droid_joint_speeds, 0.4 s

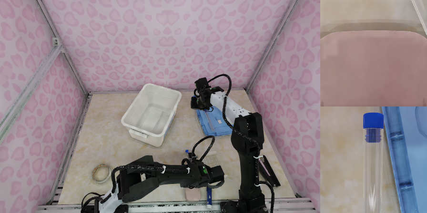R joints 15 128 112 -48 1 21, 518 -161 101, 41 11 -90, -6 -99 -15, 13. L joints -77 123 88 -52 -16 -77, 136 -87 18, 29 1 -96, 1 -100 -1, 70. Camera -112 52 885, 63 0 -77, -2 -100 -2

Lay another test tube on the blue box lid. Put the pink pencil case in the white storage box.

[-0.18, 0.52, 0.75, -0.29, 0.03, -0.46, 1.00, 0.00, 0.00, 0.00, 0.00, 0.00, 0.00, 0.70]
